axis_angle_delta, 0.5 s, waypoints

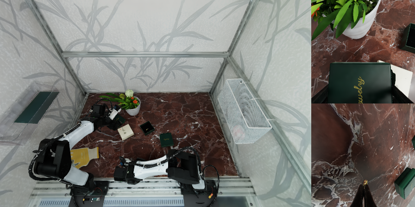R 122 13 36, 55 -11 -83, 79 -28 55, 4. L 385 202 110, 53 -35 -77, -61 -79 -5, 85. Camera -115 -59 905, 63 -1 -77, -1 -100 0

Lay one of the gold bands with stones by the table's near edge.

right position: 0.2 -0.3 -1.5; rotation: -0.52 -0.85 -0.11 2.3; gripper: 0.1
left position: 0.0 0.0 0.0; rotation: 0.54 0.32 -0.78 0.6; gripper: 8.2
